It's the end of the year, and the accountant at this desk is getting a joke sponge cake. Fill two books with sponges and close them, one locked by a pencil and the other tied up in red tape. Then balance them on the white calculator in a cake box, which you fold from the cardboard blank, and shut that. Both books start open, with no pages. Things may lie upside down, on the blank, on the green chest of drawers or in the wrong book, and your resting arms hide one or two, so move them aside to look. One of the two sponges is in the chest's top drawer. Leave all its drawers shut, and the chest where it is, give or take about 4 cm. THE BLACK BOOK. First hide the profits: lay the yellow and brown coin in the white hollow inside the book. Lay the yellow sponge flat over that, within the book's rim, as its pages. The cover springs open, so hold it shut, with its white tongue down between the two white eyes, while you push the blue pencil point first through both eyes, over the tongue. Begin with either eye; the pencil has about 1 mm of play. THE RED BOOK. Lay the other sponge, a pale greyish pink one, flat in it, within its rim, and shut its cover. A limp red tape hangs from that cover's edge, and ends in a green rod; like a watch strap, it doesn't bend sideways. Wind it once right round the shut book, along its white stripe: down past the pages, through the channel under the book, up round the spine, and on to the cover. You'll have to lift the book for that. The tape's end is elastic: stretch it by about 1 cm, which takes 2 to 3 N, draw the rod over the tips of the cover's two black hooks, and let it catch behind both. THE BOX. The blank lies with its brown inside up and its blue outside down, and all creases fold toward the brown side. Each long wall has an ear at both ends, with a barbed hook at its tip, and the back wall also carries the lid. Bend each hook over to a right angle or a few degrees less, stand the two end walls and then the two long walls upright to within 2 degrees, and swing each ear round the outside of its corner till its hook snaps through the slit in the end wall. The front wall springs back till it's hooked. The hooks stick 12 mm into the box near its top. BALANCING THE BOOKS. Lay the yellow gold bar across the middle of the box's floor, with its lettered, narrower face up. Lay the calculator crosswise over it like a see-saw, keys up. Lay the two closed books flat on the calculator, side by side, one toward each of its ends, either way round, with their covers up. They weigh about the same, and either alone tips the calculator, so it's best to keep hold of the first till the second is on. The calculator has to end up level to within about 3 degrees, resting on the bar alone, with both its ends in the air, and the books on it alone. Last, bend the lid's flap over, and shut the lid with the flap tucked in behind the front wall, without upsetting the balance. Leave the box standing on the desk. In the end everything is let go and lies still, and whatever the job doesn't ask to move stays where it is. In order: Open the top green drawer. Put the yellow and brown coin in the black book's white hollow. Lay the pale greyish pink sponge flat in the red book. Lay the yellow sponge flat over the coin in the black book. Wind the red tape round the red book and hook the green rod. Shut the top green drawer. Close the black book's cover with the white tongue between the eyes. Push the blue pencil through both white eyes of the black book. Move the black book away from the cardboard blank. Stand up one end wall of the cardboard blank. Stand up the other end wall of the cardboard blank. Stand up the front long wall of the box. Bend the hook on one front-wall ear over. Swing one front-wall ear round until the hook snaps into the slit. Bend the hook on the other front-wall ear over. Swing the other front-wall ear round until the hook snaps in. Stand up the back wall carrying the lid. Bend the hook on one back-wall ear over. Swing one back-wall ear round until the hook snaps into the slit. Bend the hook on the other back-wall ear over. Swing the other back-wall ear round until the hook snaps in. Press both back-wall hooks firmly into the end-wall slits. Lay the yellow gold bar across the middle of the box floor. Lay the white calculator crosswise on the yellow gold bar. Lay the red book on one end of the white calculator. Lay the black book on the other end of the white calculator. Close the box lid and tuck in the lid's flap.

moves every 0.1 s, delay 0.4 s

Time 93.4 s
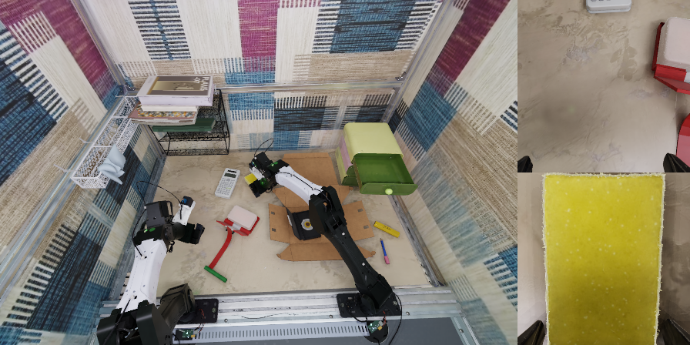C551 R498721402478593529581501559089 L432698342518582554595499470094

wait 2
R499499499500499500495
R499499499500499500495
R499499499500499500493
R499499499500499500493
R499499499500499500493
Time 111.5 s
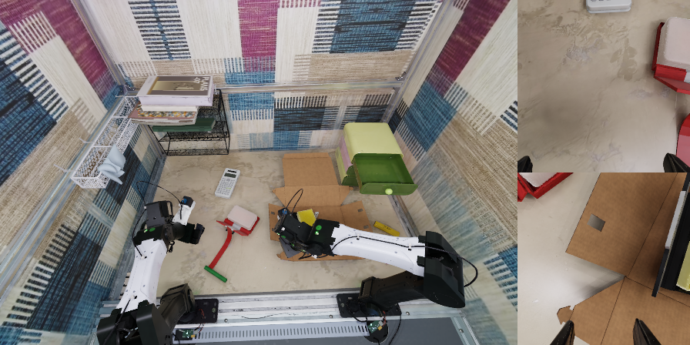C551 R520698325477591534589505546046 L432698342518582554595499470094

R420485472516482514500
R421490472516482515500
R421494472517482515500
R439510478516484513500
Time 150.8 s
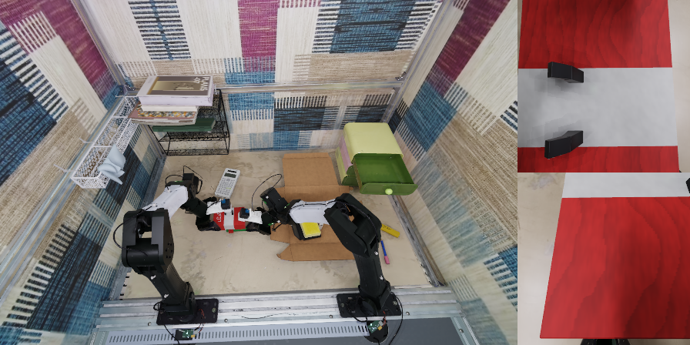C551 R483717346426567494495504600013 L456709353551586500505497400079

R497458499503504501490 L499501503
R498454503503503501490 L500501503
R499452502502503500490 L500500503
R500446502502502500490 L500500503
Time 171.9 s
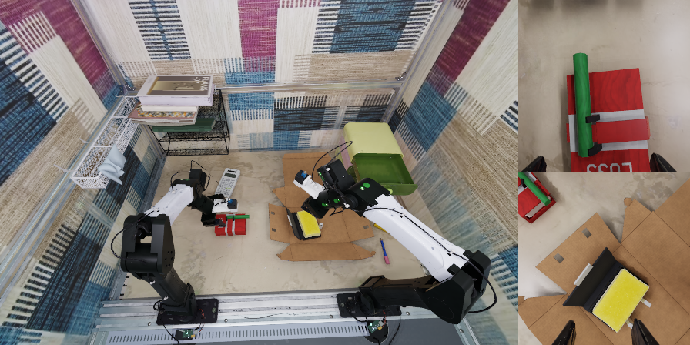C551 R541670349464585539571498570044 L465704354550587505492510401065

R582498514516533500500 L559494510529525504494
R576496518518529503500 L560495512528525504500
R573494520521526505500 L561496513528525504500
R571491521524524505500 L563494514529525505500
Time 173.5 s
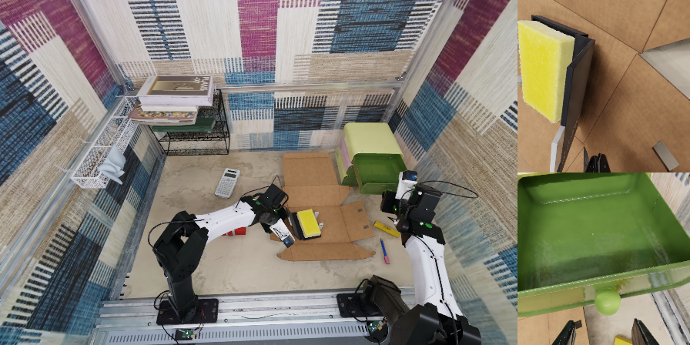C551 R615671360518555582597503477044 L520706350544587521423549459000

R504493495502503498500 L502491501503501498500
R504493496502503498500 L502491501503501498500
R504493496502503498500 L502491501503501498500
R504493496502503498500 L502491501503501498500
R504493496502503498500 L501492501502500498500
R504493496502503498500 L501496500
R504493496502503498500
R503494496501502498500 L500502499
R503497497 L499503499
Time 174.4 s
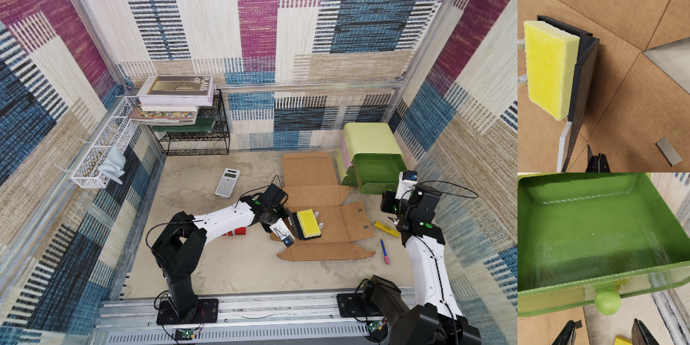C551 R615671360518554582597503477044 L521704350546586523424551460000

R502500498 L499503499
R502500499 L499502500
hold
hold
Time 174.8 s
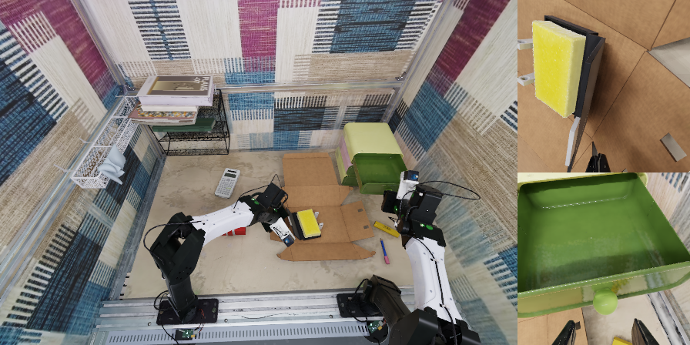C551 R615669359520553583597502476044 L521703351547585523424552461000

R503511506499501500490
R506522513498502500490
R508528518498502501492
R507531520498502501500
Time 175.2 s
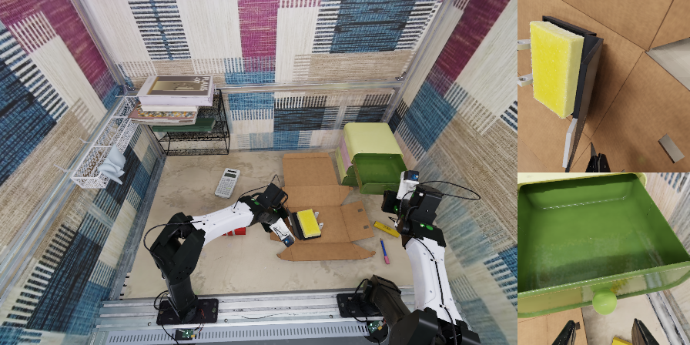C551 R615669359520552583597501475044 L521703350546585523424552461000

R505514528501501500500
R504498538504501499500
R504490534505501498500
R505485539506501498500
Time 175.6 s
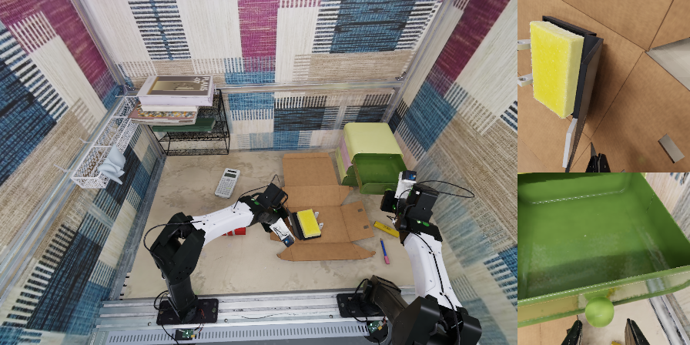C551 R617675363521555581596501474033 L521703350546585523424552461000

R505486543506501498500
R504489536505501499500
R503491538505501499500
R503492539504501499500
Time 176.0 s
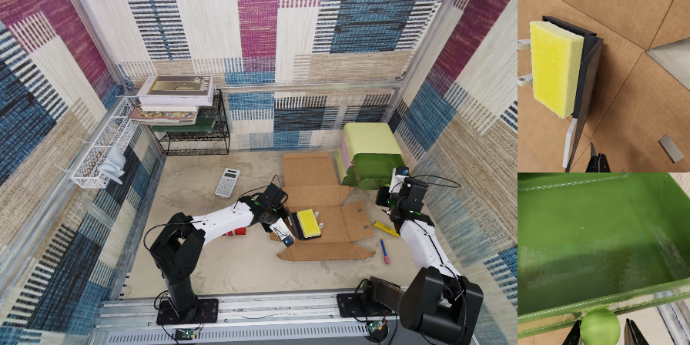C551 R618679371521556580596501474033 L521703350546585523424552461000

R503492535504500499500
R503493537503500499500
R502494536503501500500
R502495535503501500500
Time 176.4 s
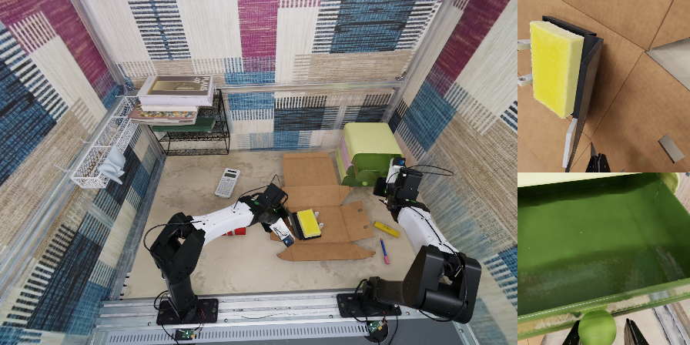C551 R619678382522555581596501473033 L521703350546585523424552461000

R502496531503501500500
R501496526
R501497525
R501497520
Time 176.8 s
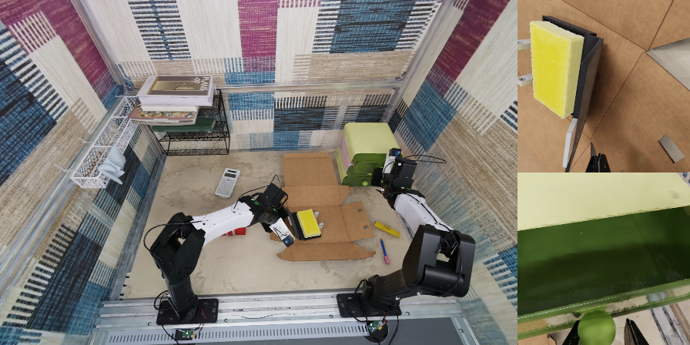C551 R619678392522555581596501474033 L521703350546585523424552460000

R501498517
R501498515
R501498516
R500499515
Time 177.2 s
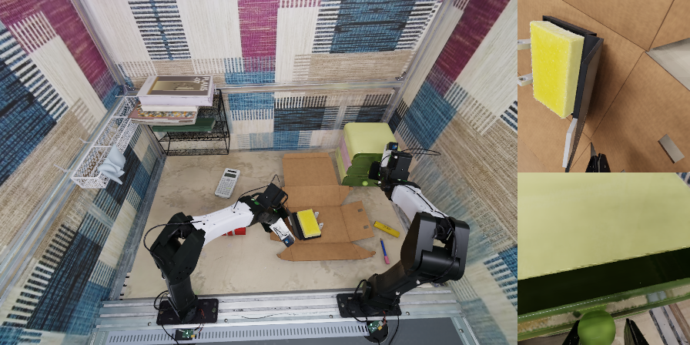C551 R620678399522554581596501474033 L521703350546585523424552460000

R500499512
R500499509
R499497506501500500500
R498496503501499500500
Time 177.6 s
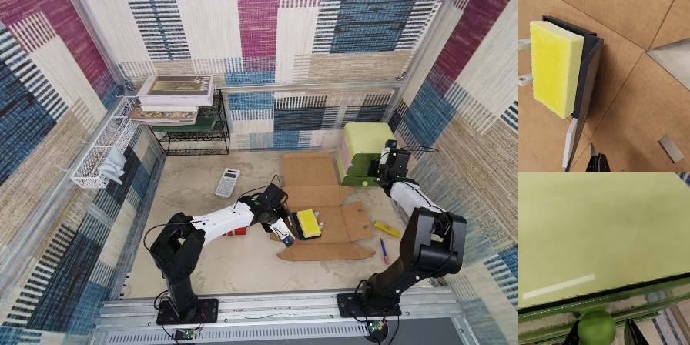C551 R620678403522554581596501474033 L521703350546585523424552460000

R498496503
R498496504
R498496504
R498496504
R498496504
R498496504
R498496503
R498496503
R498497503
R499497503
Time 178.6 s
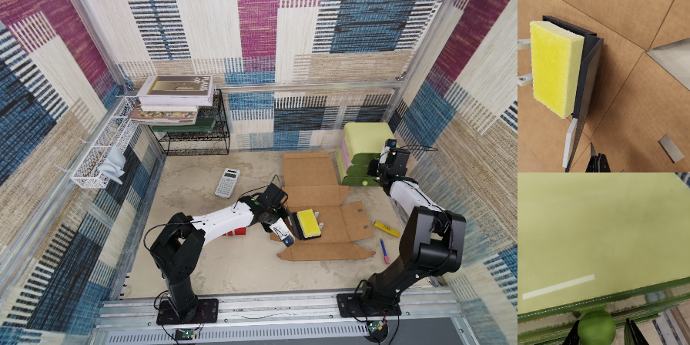C551 R620678403522554581596501473033 L521703350546585523424552460000

R499497503
R499497503
R499497503
R499497503
R499497503
R499497503
R499498503
R499498502
R500499502
hold
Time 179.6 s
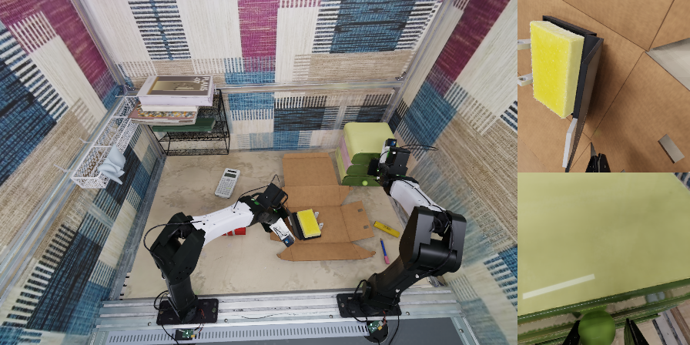C551 R620678403522554581596501473033 L521703350546585523424552460000

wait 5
R497494491500499500513
R494490480500499500513
R487487466498501503507
R480486453495502507500
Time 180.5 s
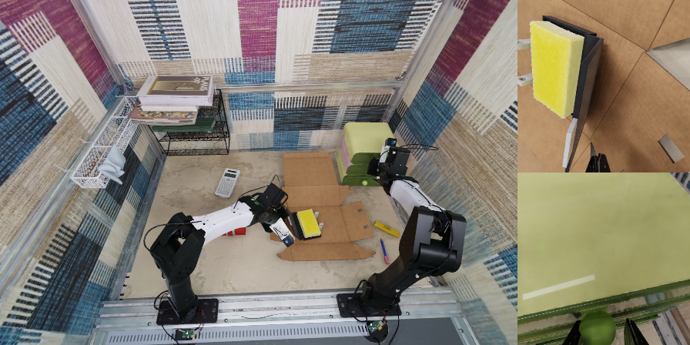C551 R620677404522554582596501474033 L521703350546585523424552460000

R472498453489505516527
R468514458483508524527
R464537460476510530526
R462546459472512533513
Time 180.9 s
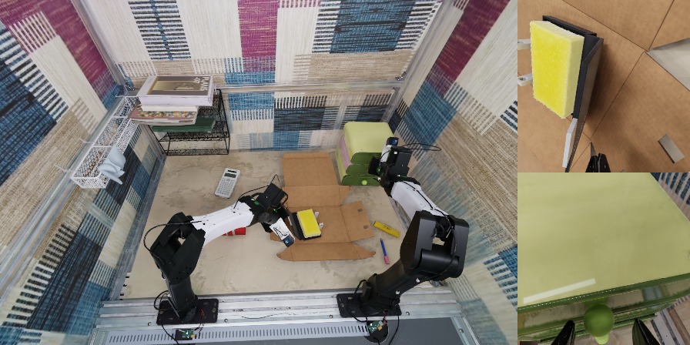C551 R618672401521551584597502474045 L521703350546585523424552460000

R461552456469514533507
R460556454466515533500
R461556453464517532500
R462555450463519531500
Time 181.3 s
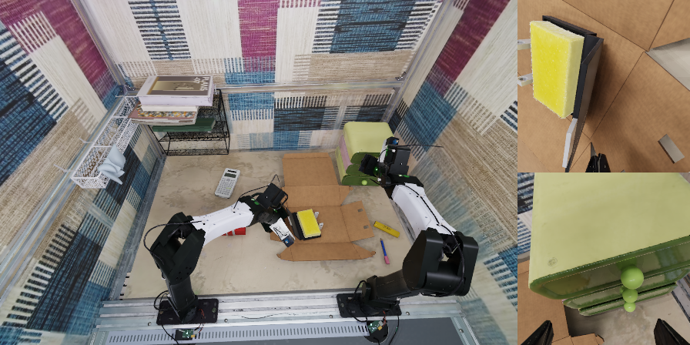C551 R607669394514559579594518470080 L521703350546586523424552460000

R463548447464520528500
R464541446464521526500
R464537446464522524500
R465536447463523523500
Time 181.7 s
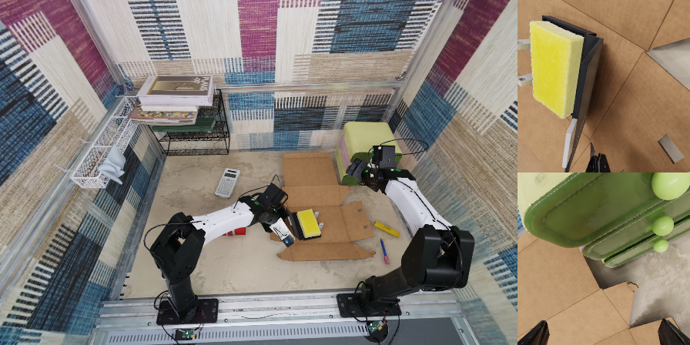C551 R595679387501578563581536454083 L521703350546586523424552460000

R465535445462523521500
R465534444461523520500
R465531444461523518500
R465529444460523517500
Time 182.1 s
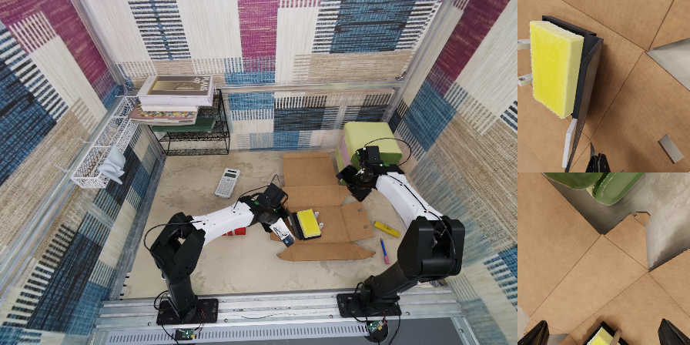C551 R583688379488590542561540432083 L521703350546586523424552460000

R470525447462521513500
R474521450465519511500
R483515456470515507500
R489511460475512505500
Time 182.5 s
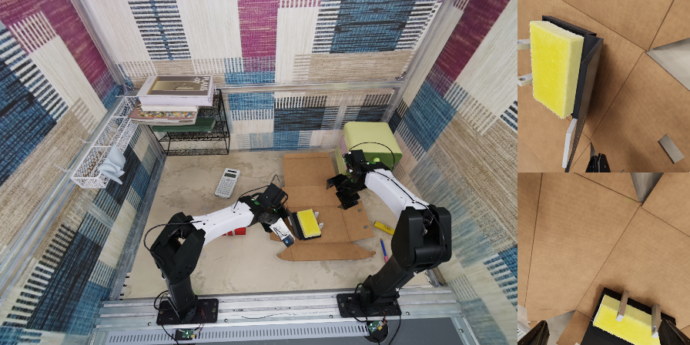C551 R571696371475595520540529413083 L521703350546586523424552460000

R496507465479508502500
R500505468483505501500
R505505470486503499500
R509505471488501497500
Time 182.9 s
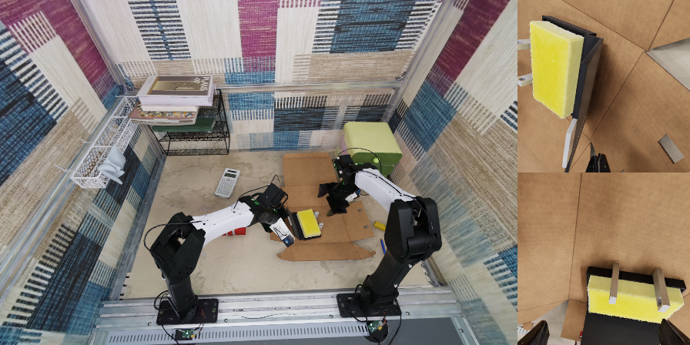C551 R562702365466594504523513404083 L521703350546586523424552460000

R509505471488501497500
R509505471488501497500
R509505471488501497500
R509505471488501497500
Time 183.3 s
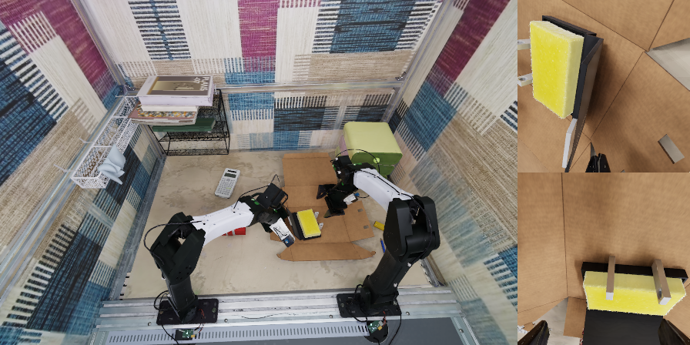C551 R561702364463593502519509402083 L521703350546586523424552460000

R509505471488501497500
R509505471488501497500
R509505471488501497500
R508505471488501497500
R506503475490501498500
R505500482493500498500
R504498486495500499500
R504498487495500499500
R503497487495500499500
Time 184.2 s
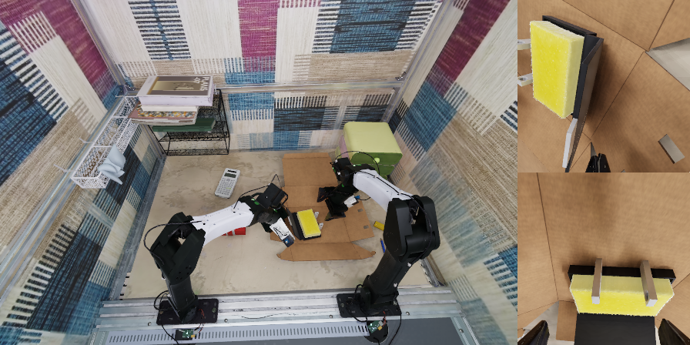C551 R561704361464593497519504402083 L521703350546586523424552460000

R503498487495500499500
R503497488496500499500
R503497488496500499500
R503498488496500499500
R503498488496500499500
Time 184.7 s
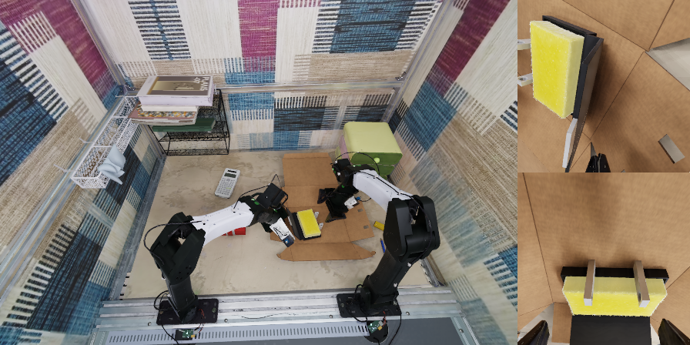C551 R561704360465593496519503402083 L521703350546586523424552460000

R503498488496500499500
R503497488496500499500
R503497488496500499500
R503497490496500499500
R503498491497500499500
R503498492497500499500
R502498492
R502498492
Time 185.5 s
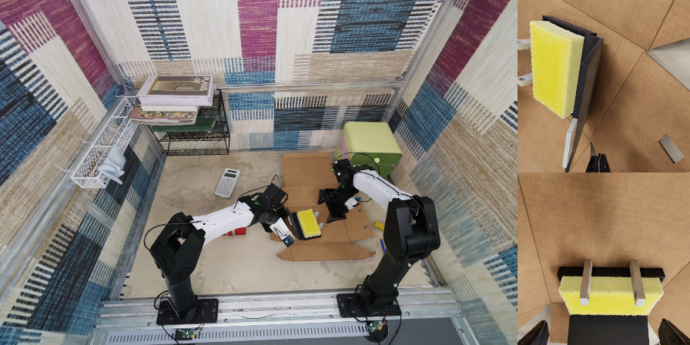C551 R562704359465593495519502402083 L521703350546586523424552460000

R502498492
R503498492
R503498493
R502498493
R502498494
R502498495
R501498495
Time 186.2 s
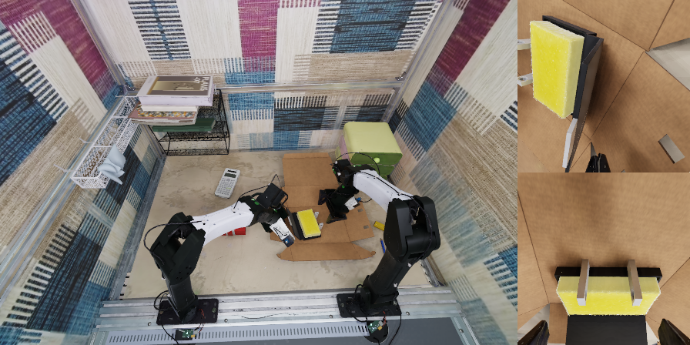C551 R562704358465593494519501402083 L521703350546586523424552460000

R501498495
R501498495
R502499496
R502499496
R501499496
R501499496
R501499497
R497511496
R493521495497500500500
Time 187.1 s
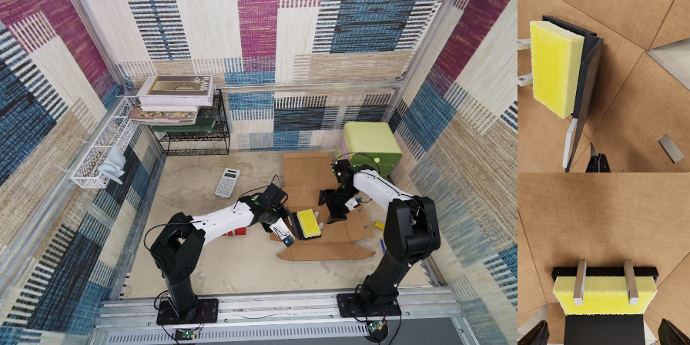C551 R562704358465594493519500402083 L521703350546586523424552460000

R492523496
R490523501
R489523503
R491522502
R492521502
R493519501
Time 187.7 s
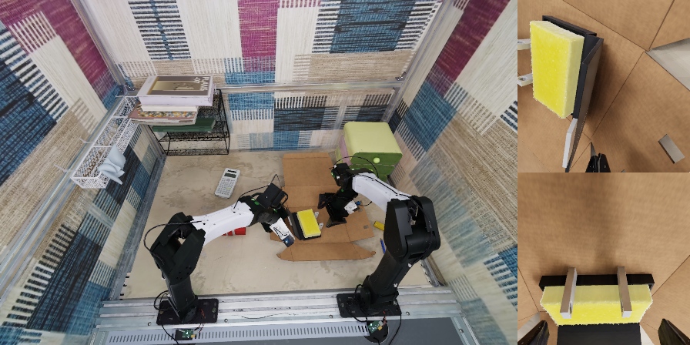C551 R561707356465593492518498402083 L521703350546586523424552460000

R493518501
R494518499
R495514500
R496512499
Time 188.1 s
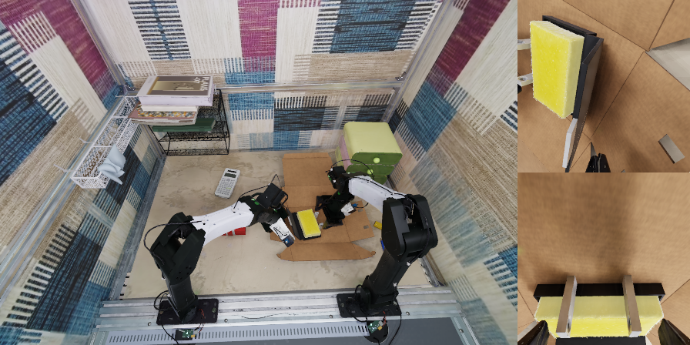C551 R559712356465594492518499402083 L521703350546586523424552460000

R497506501499500499500
R498501502499500500500
R498502501
R498502501
